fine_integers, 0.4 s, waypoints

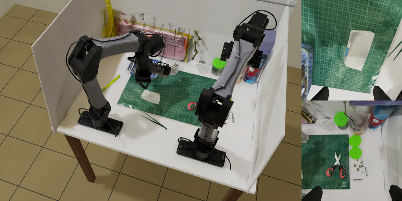R 270 -270 313, 48 1 -88, 0 -100 -1, 92. L 215 88 114, 1 -9 -100, -98 -22 0, 63. Camera -547 -192 1083, 56 19 -81, 32 -95 0
27046,-27010,31278,-30316,-19,-7666,9200,21514,8797,11378,24067,-19258,1006,6250

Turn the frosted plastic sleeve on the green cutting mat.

27045,-27009,31279,-30315,-19,-7666,9200,20752,6205,7743,22169,-22220,89,6224
